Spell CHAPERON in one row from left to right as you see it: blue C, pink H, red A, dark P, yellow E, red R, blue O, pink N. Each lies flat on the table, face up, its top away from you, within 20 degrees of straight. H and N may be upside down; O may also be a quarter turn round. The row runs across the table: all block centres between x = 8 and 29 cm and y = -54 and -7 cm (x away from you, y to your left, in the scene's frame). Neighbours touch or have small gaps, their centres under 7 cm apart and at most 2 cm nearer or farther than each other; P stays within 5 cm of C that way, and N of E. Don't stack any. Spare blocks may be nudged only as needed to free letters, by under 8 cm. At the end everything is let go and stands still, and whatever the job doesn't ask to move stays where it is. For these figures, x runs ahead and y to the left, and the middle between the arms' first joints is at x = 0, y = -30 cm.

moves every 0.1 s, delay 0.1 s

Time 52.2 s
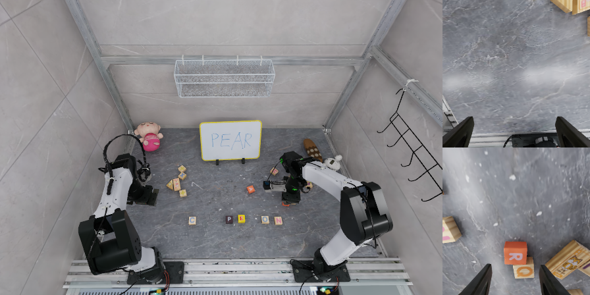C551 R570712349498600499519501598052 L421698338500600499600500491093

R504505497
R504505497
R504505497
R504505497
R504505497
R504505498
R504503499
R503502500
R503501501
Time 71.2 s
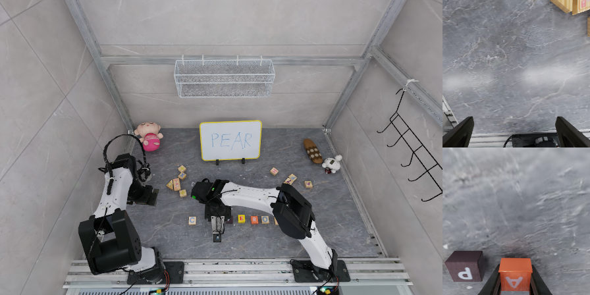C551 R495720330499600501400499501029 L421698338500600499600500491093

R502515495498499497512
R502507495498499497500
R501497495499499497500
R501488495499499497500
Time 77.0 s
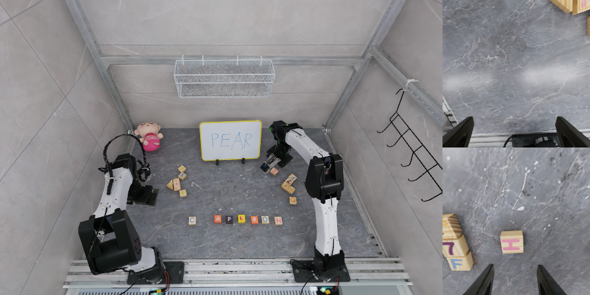C551 R566710390501600501435500576047 L421698338500600499600500491093

R500535496497502501500
R499536499
R497535500
R497532501
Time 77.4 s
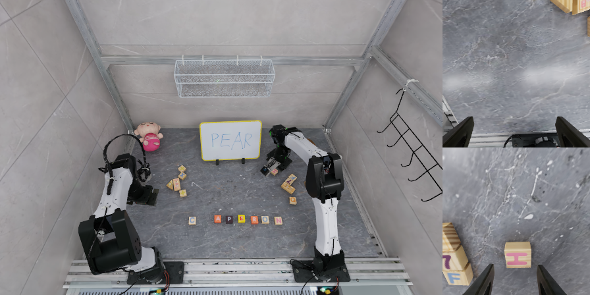C551 R566716389501600500436501576047 L421698338500600499600500491093

R497531500
R497530499
R498530498497502501500
R498529497497502501500
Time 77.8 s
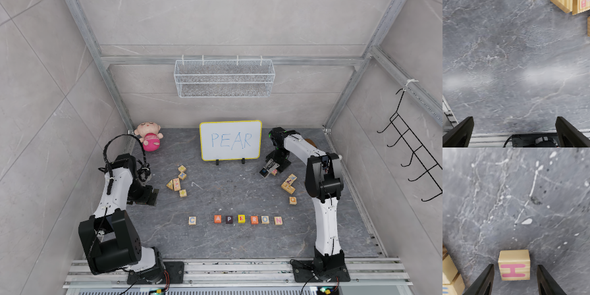C551 R566720390501600501436499576047 L421698338500600499600500491093

R498529496497502501500
R498526495496502501460
R498526495496502501460
R497522496497501501471
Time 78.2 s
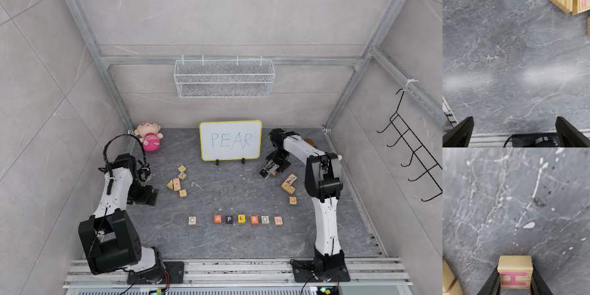C551 R566721390501600501436500577029 L421698338500600499600500491093

R497518497497501501472
R497504497497501501472
R497490497497501501490
R497469497497501501490
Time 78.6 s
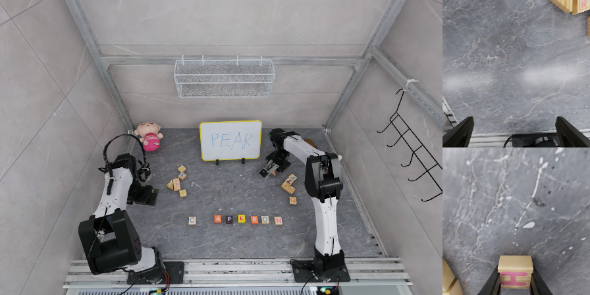C551 R566720390501600501436500577029 L421698338500600499600500491093

R497453495497501501490
R498466491496501501490
R499483487495501500490
R500498485494501500490
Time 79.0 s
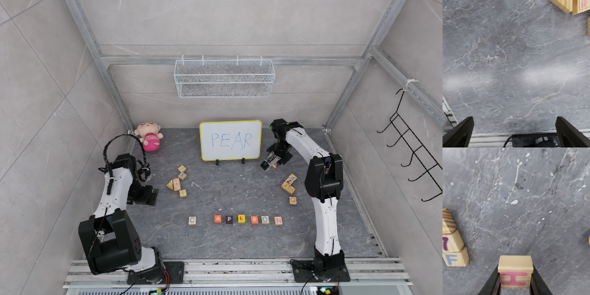C551 R566708392501600503436499577029 L421698338500600499600500491093

R499501490495501500490
R498501493497501501490
R498501495
R497502497
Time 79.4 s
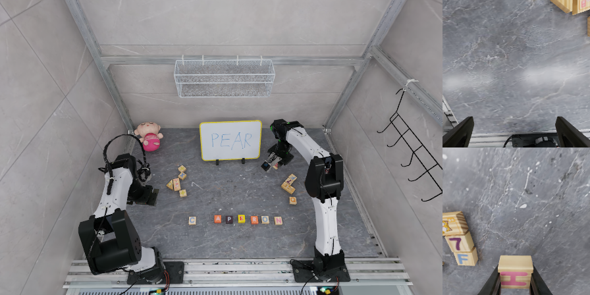C551 R566708390501600500436501577029 L421698338500600499600500491093

R497502497
R497502497
R497502497
R497502497
R497502497
R498502497
R498502498
R499502498
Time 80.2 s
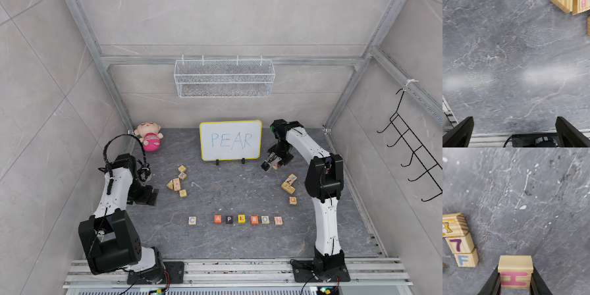C551 R566708390501600499437501577029 L421698338500600499600500491093

R499501498
R499501498
R499502498
R499502498
R500502498
R500502499
R500502499
R499501498
R491502493499502500490
R484503487499504500490
R474503479499506500490
R465499475501508500490
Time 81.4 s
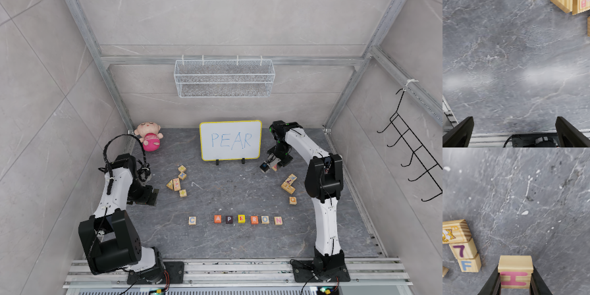C551 R563710386501600495439505579029 L421698338500600499600500491093

R465495480503508501490
R466494482505510501490
R467496482504511501490
R467498480503511501490
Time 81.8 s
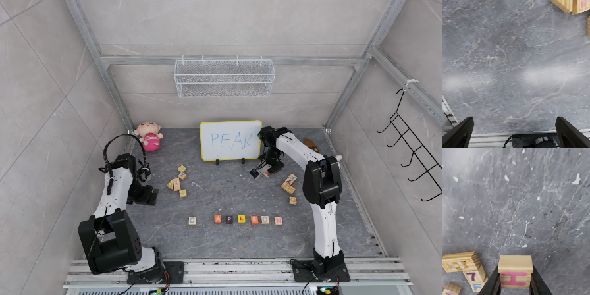C551 R552709378502600496445505583029 L421698338500600499600500491093

R463498479503511501490
R462499478503512501490
R464498479503512501490
R464498479503513501490
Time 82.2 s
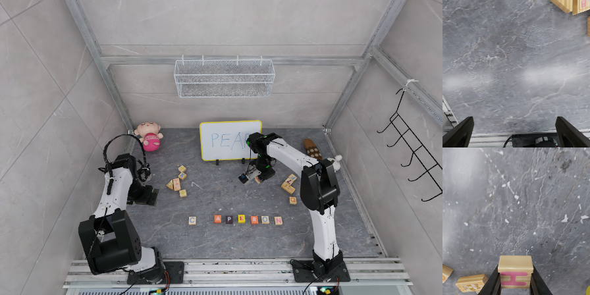C551 R540709369502600496452505587029 L421698338500600499600500491093

R464498478503513501490
R465498478503512502490
R465498477503512502490
R464498477503513502490
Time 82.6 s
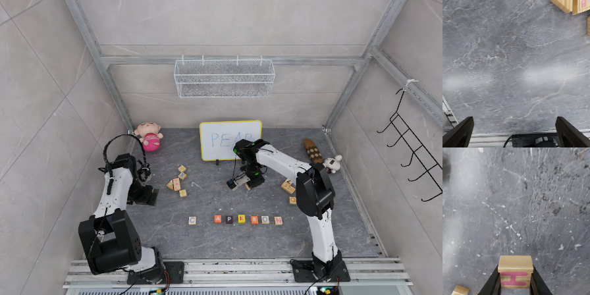C551 R529709361503600496460505592029 L421698338500600499600500491093

R464498478503513502490
R463498477503512502490
R462498478503512502490
R463498480503512502490
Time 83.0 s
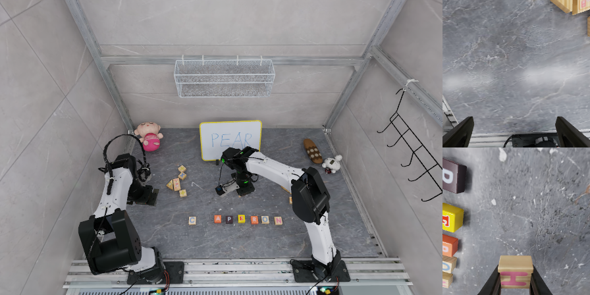C551 R518708352503600497469504595029 L421698338500600499600500491093

R461498480503513502490
R462502479501513501490
R464507478500513499490
R465511476499512498490
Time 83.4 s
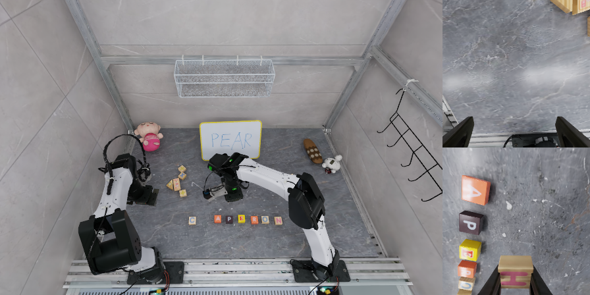C551 R505705345499600500478500598029 L421698338500600499600500491093

R466511474499513498490
R467510475499512498490
R466513476500512498490
R466518476500512498490
